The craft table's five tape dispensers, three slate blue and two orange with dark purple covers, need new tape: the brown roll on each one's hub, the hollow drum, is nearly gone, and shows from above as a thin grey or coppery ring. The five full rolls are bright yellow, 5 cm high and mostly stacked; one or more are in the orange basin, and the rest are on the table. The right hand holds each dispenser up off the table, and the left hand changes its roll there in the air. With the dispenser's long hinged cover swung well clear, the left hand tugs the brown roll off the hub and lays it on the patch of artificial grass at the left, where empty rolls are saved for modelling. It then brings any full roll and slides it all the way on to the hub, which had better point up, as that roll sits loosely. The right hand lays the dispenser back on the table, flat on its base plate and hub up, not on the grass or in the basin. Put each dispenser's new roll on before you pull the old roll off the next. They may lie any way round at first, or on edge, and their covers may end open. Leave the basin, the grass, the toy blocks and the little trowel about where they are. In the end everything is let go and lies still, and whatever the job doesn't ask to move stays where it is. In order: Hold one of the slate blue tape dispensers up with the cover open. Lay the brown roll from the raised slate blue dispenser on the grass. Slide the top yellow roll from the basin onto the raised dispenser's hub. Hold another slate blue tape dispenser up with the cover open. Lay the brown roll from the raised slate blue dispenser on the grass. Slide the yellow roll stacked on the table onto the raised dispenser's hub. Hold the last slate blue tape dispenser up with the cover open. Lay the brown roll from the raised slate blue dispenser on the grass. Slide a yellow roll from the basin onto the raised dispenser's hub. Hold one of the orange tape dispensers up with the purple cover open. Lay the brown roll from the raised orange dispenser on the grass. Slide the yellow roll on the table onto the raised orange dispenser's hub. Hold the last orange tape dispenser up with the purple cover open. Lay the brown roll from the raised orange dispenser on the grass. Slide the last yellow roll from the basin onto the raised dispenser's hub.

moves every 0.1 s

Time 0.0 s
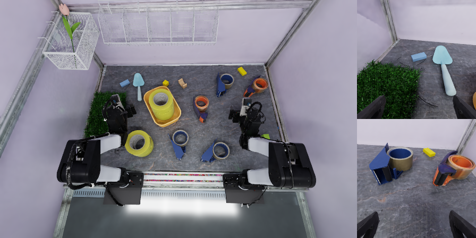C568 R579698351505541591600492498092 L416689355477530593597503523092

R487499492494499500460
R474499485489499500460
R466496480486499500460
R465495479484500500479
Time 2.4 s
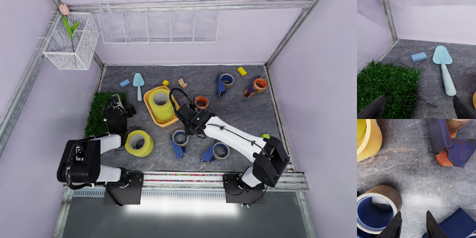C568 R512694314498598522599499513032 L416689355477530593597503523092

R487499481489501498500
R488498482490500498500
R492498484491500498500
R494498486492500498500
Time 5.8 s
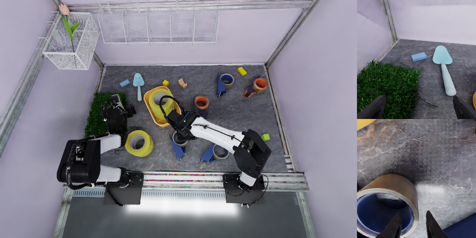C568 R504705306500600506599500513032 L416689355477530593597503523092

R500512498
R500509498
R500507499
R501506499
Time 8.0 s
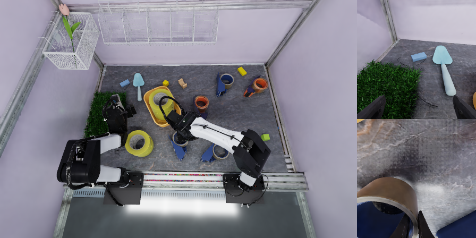C568 R504703306500600505599499513012 L416689355477530593597503523092

R515449497502516499490
R527465492503524497490
R533473491503528495490
R532478494505531495490
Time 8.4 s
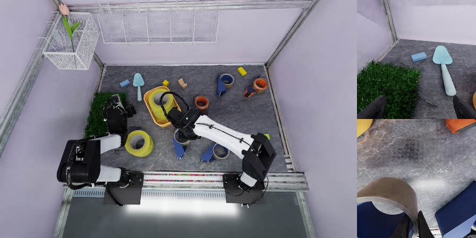C568 R508694304503600505600497495012 L416689355477530593597503523092

R533482494505532495490
R535484495506532494490
R535483495506532495490
R532492496506530497490
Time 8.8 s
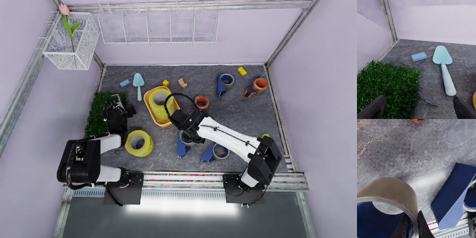C568 R515693301510599504595492469012 L416689355477530593597503523092

R531502497505528500490
R525518501504521504490
R515528505504514508490
R503519509505508509490
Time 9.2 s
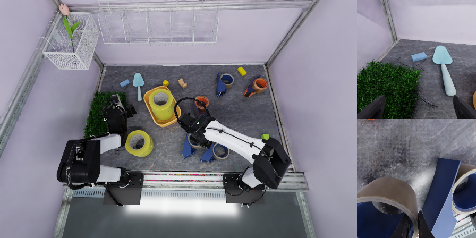C568 R525701298513599500587489453012 L416689355477530593597503523092

R494511510505504510490
R490504512506503509490
R493507509505503507490
R497508507504503505490
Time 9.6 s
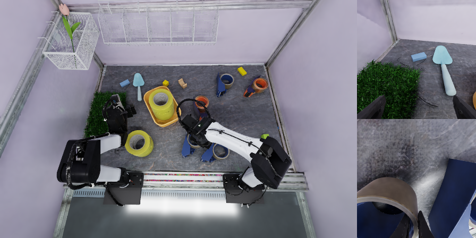C568 R523706299508600502587494451012 L416689355477530593597503523092

R498504506504502504490
R498500507504502503490
R498497507503502502490
R499495506503502502490
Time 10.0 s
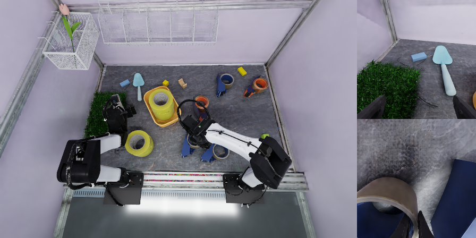C568 R522708300506600503587496451012 L416689355477530593597503523092

R500495505503502501490
R500495505503502501490
R501496505502502501520
R501496504502502501520
R501496504502502501517
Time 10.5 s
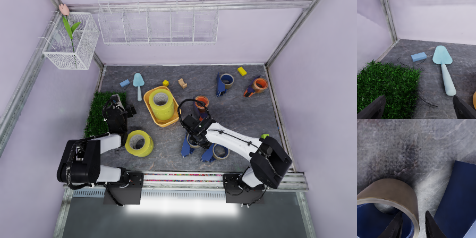C568 R522707301505600504587497450030 L416689355477530593597503523092

R500496502
R500497501
hold
R501483501
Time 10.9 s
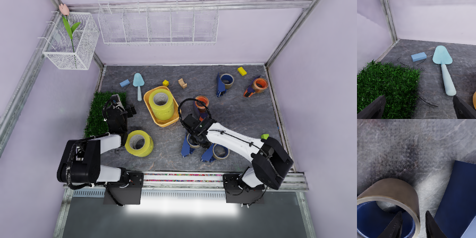C568 R522706301505600505586498449030 L416689355477530593597503523092

R500467501
R500449500
R502439498
R508458494498499496500
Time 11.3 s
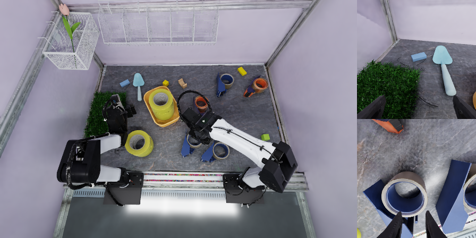C568 R519691304500600509586505449030 L416689355477530593597503523092

R511480491496499495500
R513499489495499493500
R509504491496499494500
R506503494497499496500
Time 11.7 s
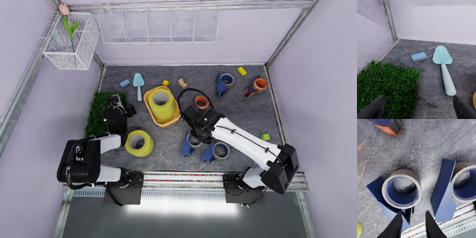C568 R521687302503600507586501449030 L416689355477530593597503523092

R504503496498499497500
R503503497498500498500
R502503498
R501503499
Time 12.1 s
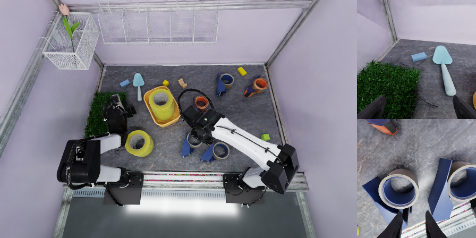C568 R522687302504600506586500449030 L416689355477530593597503523092

R500503499
R500503499
R500503500
R500502500
hold
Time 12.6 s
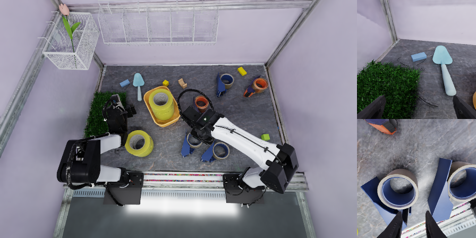C568 R522688302505600505586499449030 L416689355477530593597503523092

hold
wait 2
R489503507498493501493
R478504513495486502493
R467504520493480503495
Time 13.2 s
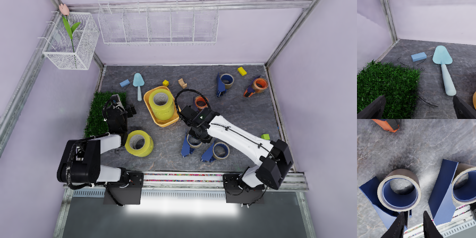C568 R519690303506600502589495455025 L416689355477530593597503523092

R461501523493476506500
R473497515495482506500
R477497510494482506500
R479496509494484505500
